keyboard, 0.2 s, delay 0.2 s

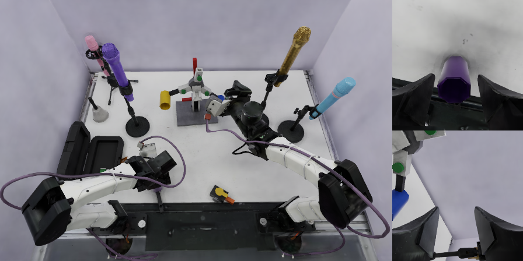R 118 657 562, -40 4 92, 35 -92 19, 55. L -170 895 301, -12 91 40, 96 0 28, 69. Camera 948, -1 86 51, 100 1 0

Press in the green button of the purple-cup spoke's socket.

R> x55 L> x69
